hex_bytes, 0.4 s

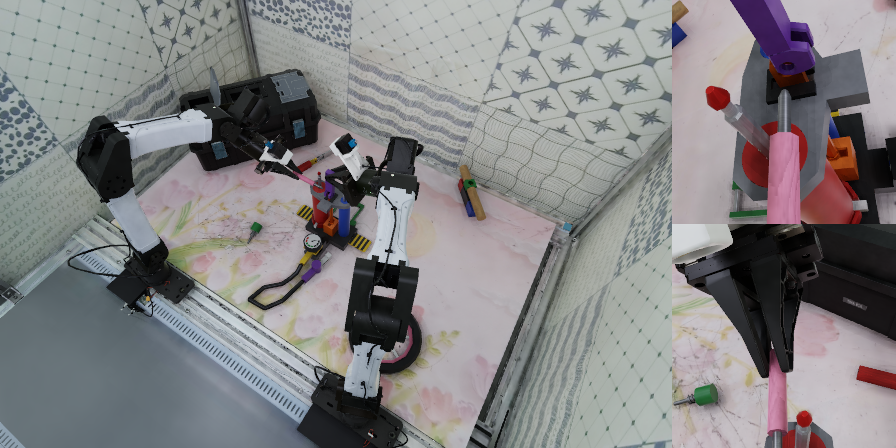R -9 703 590, -78 38 50, 55 3 83, 12. L -103 762 648, 80 52 -31, -52 34 -78, 11. Camera 964, 0 84 55, 100 0 0

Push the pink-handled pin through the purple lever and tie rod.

7857FF8327ED8097FDFFF7FA80281C7F68027FAFFF
